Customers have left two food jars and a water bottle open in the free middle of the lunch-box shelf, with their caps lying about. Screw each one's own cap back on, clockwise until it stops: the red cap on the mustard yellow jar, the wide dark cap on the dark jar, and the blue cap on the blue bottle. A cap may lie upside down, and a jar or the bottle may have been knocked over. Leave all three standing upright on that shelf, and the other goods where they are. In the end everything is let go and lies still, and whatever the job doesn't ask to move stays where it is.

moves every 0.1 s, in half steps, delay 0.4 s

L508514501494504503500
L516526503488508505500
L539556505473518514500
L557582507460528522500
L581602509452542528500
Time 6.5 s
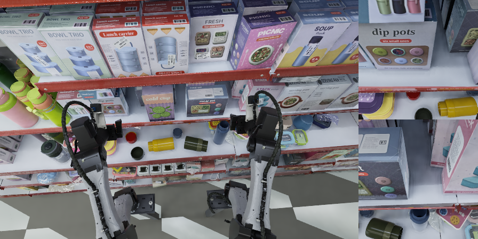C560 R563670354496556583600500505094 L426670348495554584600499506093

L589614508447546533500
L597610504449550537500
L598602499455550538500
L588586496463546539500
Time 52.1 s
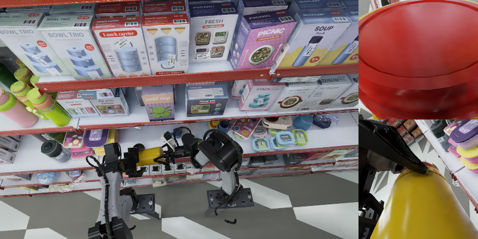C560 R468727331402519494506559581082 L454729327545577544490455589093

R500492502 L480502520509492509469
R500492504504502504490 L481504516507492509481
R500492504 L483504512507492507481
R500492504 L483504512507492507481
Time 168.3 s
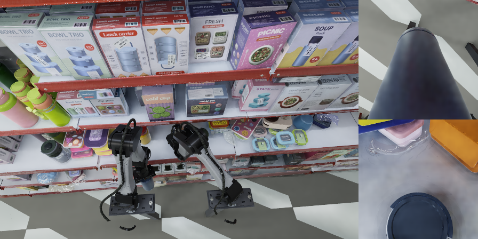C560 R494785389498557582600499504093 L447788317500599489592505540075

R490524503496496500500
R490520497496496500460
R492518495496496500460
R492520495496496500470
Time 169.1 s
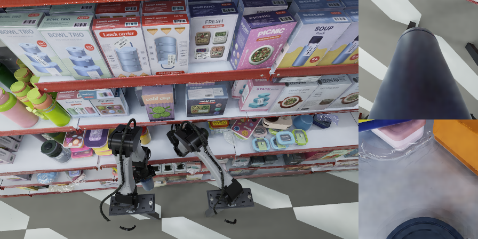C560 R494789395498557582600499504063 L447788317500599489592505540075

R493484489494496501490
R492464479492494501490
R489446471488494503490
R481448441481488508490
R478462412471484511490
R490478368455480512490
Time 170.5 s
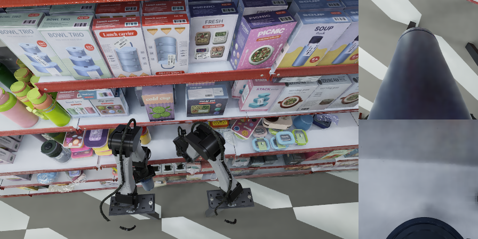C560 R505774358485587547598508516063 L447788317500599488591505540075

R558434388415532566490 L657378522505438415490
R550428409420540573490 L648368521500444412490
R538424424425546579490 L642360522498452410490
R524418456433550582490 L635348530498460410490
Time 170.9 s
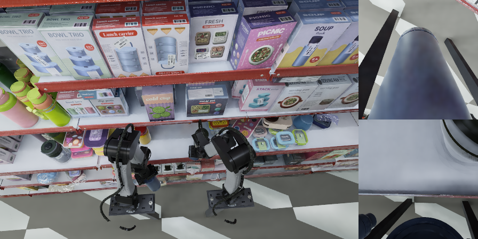C560 R519764347473593525596528500063 L456780316517598492582491557075

R518412480441554585490 L628338537498466410490
R522420498445556585490 L616326544500472410490
R529426508449560585490 L606316545500480412490
R531436515457556578490 L594312542505488415490
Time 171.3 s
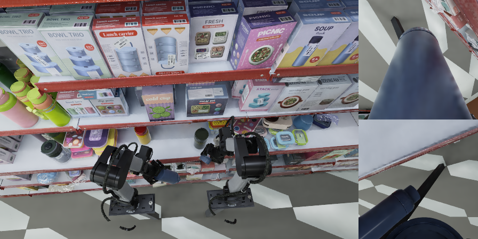C560 R535754339446584506573551454063 L476761318554584506551462577075

R534444521466552569490 L586306541509494421490
R526456520475542556490 L578324541518500434490
R522466518482532546490 L572338544527506445490
R503470512489520533490 L567378532525510460490
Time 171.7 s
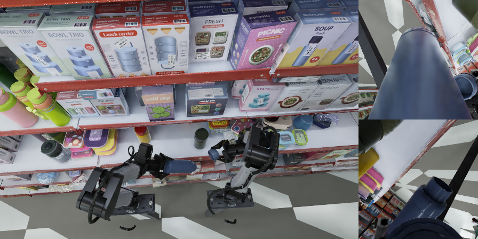C560 R544748342425566511539556426063 L487743323574565517524451584075

R493472507492512527490 L560408523523514468490
R484472503494506521490 L550424516522516474490
R484474501494506521490 L538428517522514476490
R486476503496506518490 L532422519528512477490
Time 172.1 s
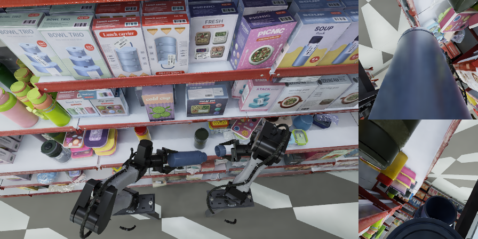C560 R552746345417552521511552415063 L495729327585548523506449586075

R486476503496504518490 L532418521530512475490
R486476503495504516490 L532418519530512477490
R486478501495504516490 L532420519530512477490
R486478501493504517490 L530420517528512477490
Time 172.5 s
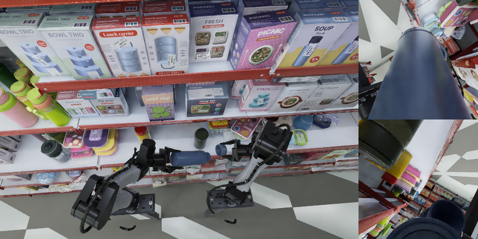C560 R552745345416550523508552415063 L497729327586547520506451587075

R486478501493504517490 L530420519528512477490
R486478501493504517490 L530420519530512477490
R488478503495504516490 L530420519530512477490
R486478503495504516490 L530420519530512477490
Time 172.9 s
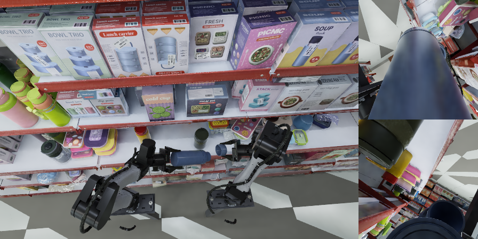C560 R552745345416549523507552415063 L498729327586546521506451587075

R488482501495504514490 L530422519530512477490
R488484499495504514490 L530422519530512477490
R490484499495504512490 L530422517528512477490
R490486499495504512490 L530424517528512479490
R490486499495504512490 L530424517528512479490
R488486499495504512490 L530424517528512479490
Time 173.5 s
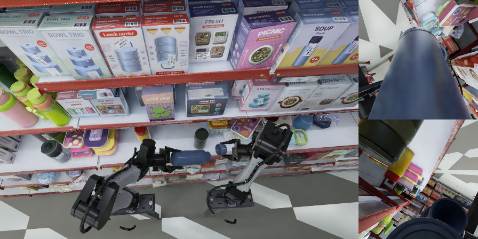C560 R552744346415548523506552415063 L498729327586546521505451587075

R490486499495504512490 L530424517528512479490
R490486499495502512490 L530424517528512479490
R490486499495502512490 L528424518528512479490
R490486499495502512490 L525428516526512480490
R490486499495504510490 L521440512524510482490
R490486499495504510490 L517452509519508484490
R492488501495504510490 L515458507517506486490
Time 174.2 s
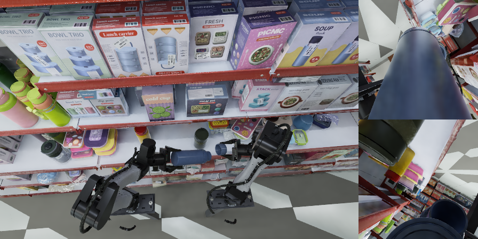C560 R552744346415547523506552415063 L498727328587545521506450586075

R492490499495502508490 L513460507517506488490
R492490499495502508490 L513460507517506488490
R494490499497502508490 L513460507517506488490
R494492501497502508490 L513462507517506488490
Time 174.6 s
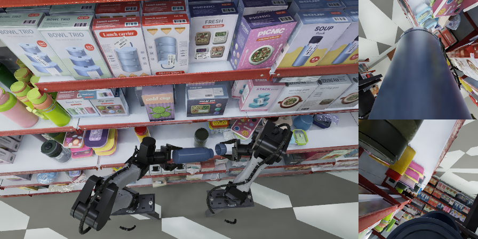C560 R552744346415546523505552414063 L500724329589541521505446584075

R494492501497502508490 L513462507517506488490
R494492501497502506490 L513460507517506488490
R494490501497502506490 L513460507517506488490
R494490501497502506490 L513460507517506488490
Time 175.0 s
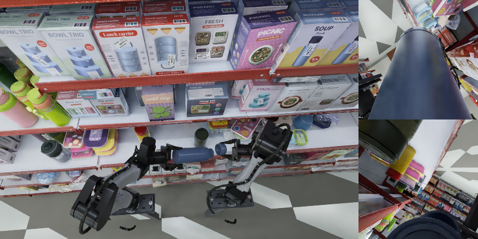C560 R551743345414546523504551414063 L500724329589541521505446584075

R494490501497502506490 L513462507515506489490
R496490500497504506490 L513462507515506489490
R496490500497504506490 L511464507515506489490
R496492500497502506490 L511466507515506491490
R496492500497502506490 L511468509513504491490
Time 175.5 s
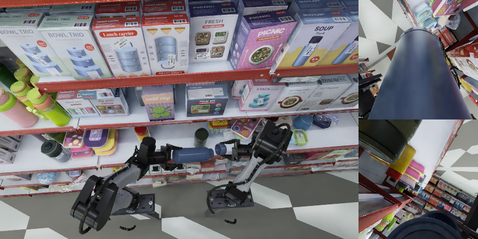C560 R551744346414546523504551414063 L500724329589541521505446584075

R496492500498502504490 L509468509513504491490
R496494500 L509468509513504491490
R496494500 L509468509513504491490
R497506506 L509468509513504491490
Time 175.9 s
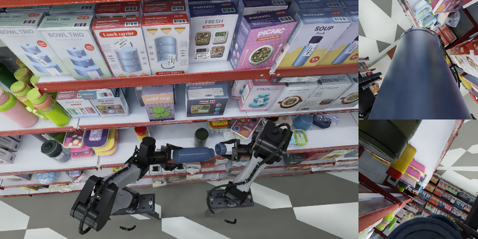C560 R551743346414545523504551414063 L500723329589540520505445583075

R499518512 L509468509513504491490
R499524514 L509472509513502493490
R497528516 L507478507511502493490
R497516514 L505480506510502495490
R497508512 L505482506508502495490
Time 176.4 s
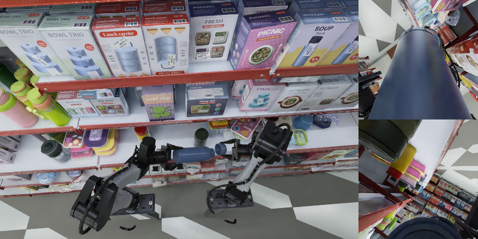C560 R551744346414545523503550414063 L501722329590539520505444583075

R499502510 L504482504508502495490
R499500508 L504484504508502495490
R499500506 L504484504508502495490
R499500506 L504484504508502495490
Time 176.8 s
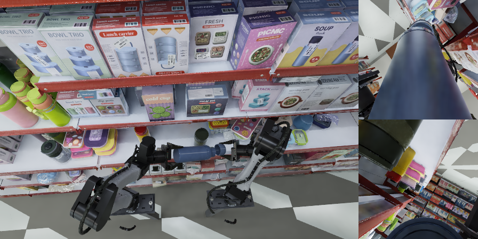C560 R551747347414545523503550413063 L501721329590538521505443582075

R499500506 L505484506508502495490
R499500506 L504484504508502495490
R497500506 L504484504506502495490
R496500504 L502486504506502497490
R496500504 L502488504506500497490
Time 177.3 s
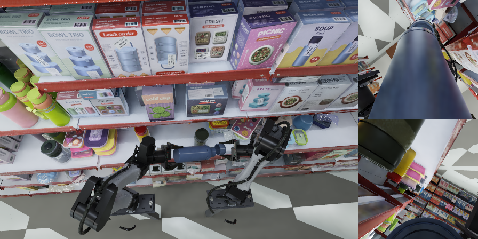C560 R551747347414545523503550413063 L501721329590537521505442582075

R498500504 L502488504506500497490
L502490504
L502490504
L502492504
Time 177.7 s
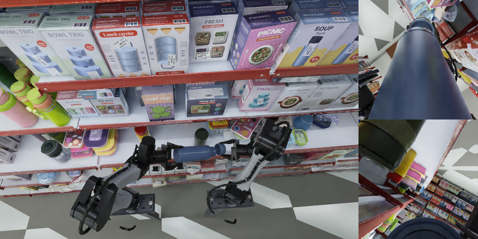C560 R551747347414545524502550414063 L501720329591537520505442581075

L502492504
L502492504
L502492504
L502492504
L502492504
L502492504
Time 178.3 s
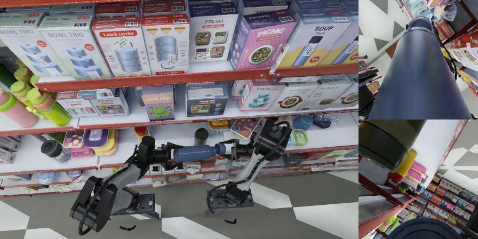C560 R551747347413544524502550414063 L501720329591536521505442581075

L502494504
L502496502
L500496502
hold
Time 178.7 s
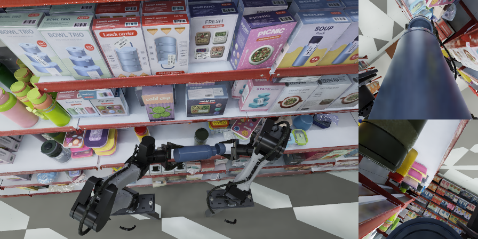C560 R551747348413544524502550414063 L501720330591536521505441580075

hold
hold
hold
hold
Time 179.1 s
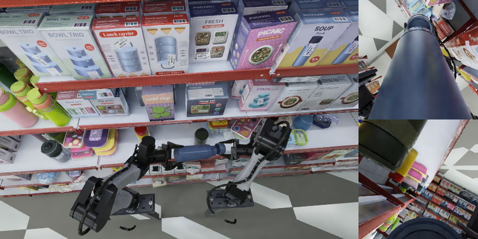C560 R551747348413544524502550414063 L502719330591535521505440580075

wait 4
L505510510506500501490
L512516519512500503490
L518522519510500503490
L523526514508502505490
L517514513510500503490
L509506513510498501490
L501504512508496501490
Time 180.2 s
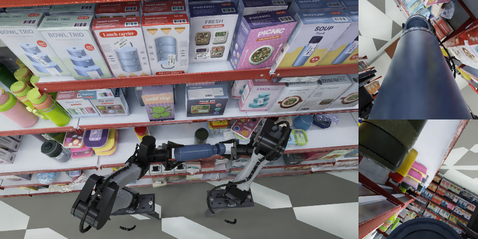C560 R551747348413544524502550414063 L502720331591535521505439579075

L499506510506496501490
L499510508
L499510506
L499512506
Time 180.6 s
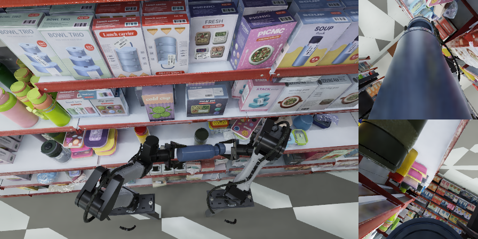C560 R551747348413544524502550414063 L505722331591535520507438578075

L499512506
L499512506
L499512506
L499512506
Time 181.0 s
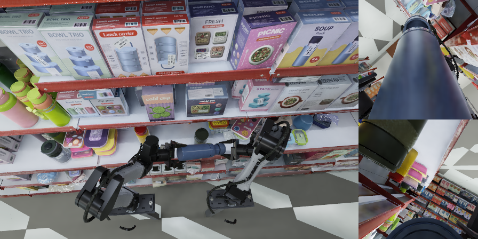C560 R551747348413544524502550414063 L505721332592534521506437577075

L498512504
L498512504
L498508502
L500506500
L500506498
L500506498
L498506498
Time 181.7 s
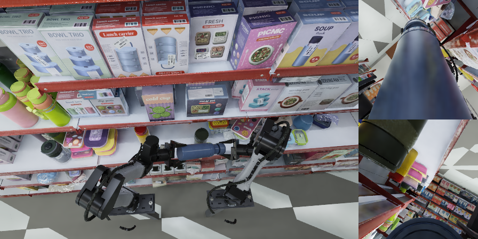C560 R551747348413544524502550414063 L505722332591535522506437577075

L498506498
L498506498
L498506498
L498506498
L498506498
L498506498
L498506498
L498506498
L500506496
L498506496
L498506496
